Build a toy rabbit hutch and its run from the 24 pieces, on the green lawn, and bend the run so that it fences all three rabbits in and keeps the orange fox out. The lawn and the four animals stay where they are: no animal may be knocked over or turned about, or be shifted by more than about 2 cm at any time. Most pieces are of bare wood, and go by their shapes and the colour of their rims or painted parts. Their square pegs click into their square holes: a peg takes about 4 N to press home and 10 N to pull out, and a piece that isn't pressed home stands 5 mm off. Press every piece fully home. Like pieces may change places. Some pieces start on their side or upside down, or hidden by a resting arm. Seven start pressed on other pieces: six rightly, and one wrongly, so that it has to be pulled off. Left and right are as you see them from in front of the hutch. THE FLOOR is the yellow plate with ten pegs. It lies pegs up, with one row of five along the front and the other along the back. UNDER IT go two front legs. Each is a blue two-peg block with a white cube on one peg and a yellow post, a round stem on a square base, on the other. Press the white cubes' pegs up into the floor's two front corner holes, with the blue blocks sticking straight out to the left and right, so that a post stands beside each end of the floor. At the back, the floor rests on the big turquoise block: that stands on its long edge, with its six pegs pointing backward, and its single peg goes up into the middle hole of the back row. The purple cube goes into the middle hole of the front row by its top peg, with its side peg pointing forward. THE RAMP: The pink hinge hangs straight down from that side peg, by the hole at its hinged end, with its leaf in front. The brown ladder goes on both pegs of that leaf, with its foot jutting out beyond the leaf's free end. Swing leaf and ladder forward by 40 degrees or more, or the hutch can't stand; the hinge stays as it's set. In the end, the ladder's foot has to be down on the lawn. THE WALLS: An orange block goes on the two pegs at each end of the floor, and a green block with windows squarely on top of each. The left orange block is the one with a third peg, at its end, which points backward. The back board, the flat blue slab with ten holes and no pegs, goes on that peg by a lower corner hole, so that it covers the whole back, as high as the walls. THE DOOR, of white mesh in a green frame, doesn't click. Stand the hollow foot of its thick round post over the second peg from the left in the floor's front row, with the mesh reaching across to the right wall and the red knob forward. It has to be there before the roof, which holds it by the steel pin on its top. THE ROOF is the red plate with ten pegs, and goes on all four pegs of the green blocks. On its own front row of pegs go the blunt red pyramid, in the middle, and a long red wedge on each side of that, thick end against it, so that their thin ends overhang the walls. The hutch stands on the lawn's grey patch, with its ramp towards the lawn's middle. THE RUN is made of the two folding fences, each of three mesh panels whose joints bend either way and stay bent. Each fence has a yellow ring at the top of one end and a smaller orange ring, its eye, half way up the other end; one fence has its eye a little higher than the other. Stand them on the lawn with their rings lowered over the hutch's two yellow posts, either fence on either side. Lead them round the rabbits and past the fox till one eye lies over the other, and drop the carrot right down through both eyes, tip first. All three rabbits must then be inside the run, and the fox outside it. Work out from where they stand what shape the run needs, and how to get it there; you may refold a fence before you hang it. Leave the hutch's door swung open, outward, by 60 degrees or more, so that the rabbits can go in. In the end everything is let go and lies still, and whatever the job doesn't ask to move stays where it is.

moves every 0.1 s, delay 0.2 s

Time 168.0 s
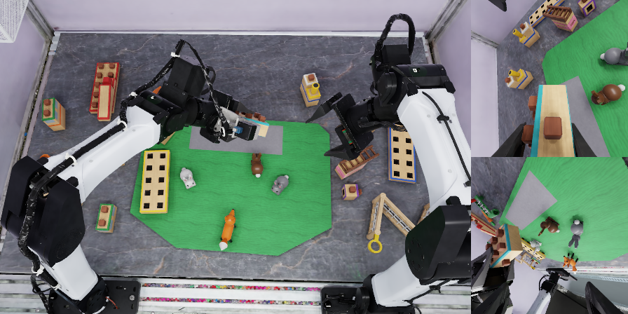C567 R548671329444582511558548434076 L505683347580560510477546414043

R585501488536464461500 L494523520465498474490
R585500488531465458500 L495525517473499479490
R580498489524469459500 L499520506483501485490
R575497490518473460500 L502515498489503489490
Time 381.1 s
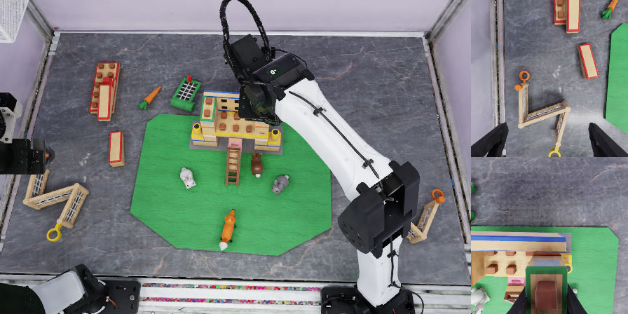C567 R514679349502594534600500492031 L393670320501591541600500497084

R501503504
R501498504
R502499502
R502499501
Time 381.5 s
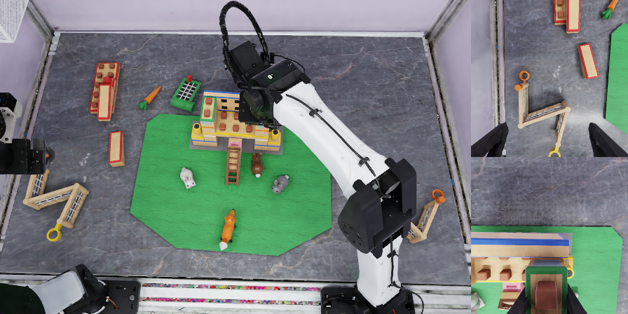C567 R514681350502594534600500492031 L393670320501591541600500497084

R502499501
R502498500
R502498500
R502498500
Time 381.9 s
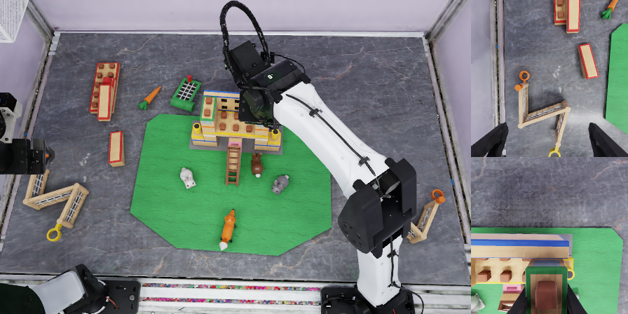C567 R514681350502594534600500492031 L393670320501591541600500497084

R502498500
R501499500
hold
R499498499
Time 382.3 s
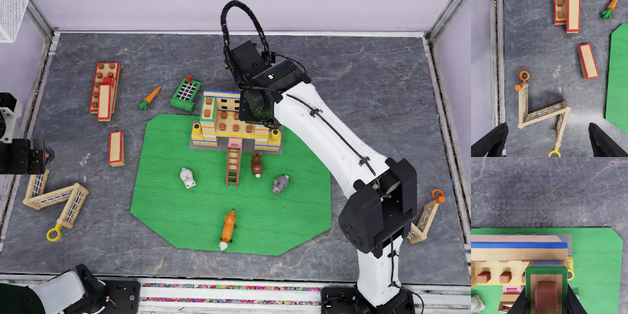C567 R515682351503594534600500491031 L393670320501591541600500497084

R499497499
R499498499
R499497500501500500490
R500496502503500500490
R500496502
R500497502
R500498502
R499499502
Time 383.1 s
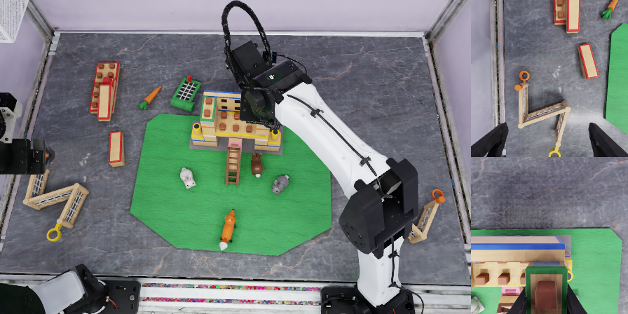C567 R515681351503594535600500490031 L393670320501591541600500497084

R499499502
R499499502
R499499502
R499499502
R500499502
R500499502
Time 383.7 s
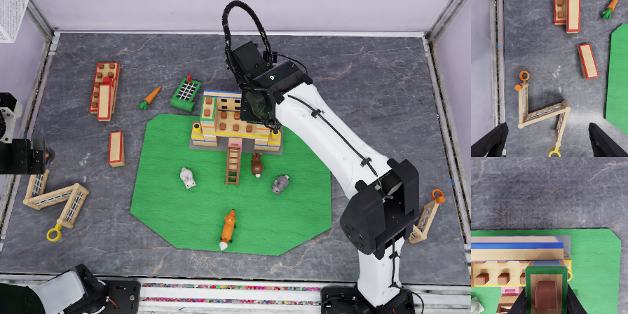C567 R515681351503593536600500490031 L393670320501591541600500497084

R500499502
R500499502
R500499502
R500499502
